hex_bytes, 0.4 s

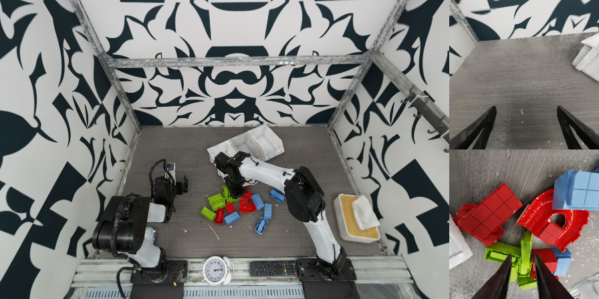R 39 834 390, -1 100 0, 42 0 -91, 33. L -236 820 466, -2 48 88, 100 5 -1, 92. Camera 884, 0 79 61, 100 1 0

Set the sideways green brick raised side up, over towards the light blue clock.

8028048FC7A08237FAA6583F7FF7DE800800800000
